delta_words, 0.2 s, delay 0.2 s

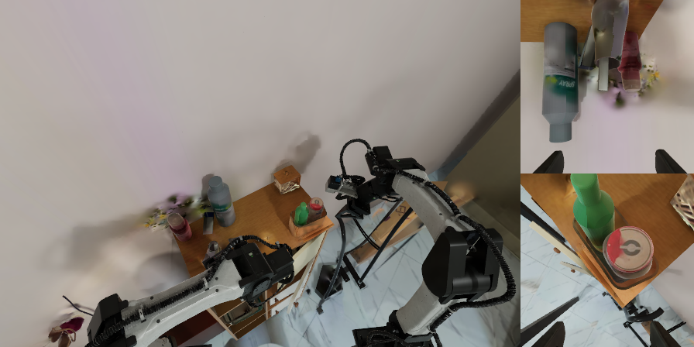R 234 696 425, -54 83 10, 19 0 98, 64. L -126 643 263, -50 57 65, -80 -3 -59, 66. Camera 866, -2 78 63, 100 3 0

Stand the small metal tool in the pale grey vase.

R up 11 near 6 tipleft 1 open 1 L close 1
